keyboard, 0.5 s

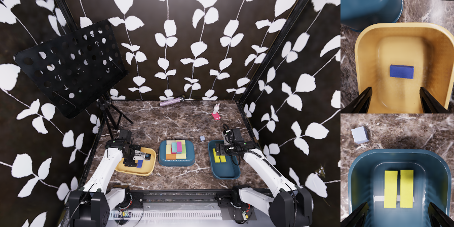R 339 804 351, -3 93 36, 100 3 1, 85. L -181 807 301, 25 96 15, -13 18 -97, 74. Camera 899, 1 78 62, 100 -2 0

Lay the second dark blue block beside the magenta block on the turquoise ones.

L> f30 k2 j1
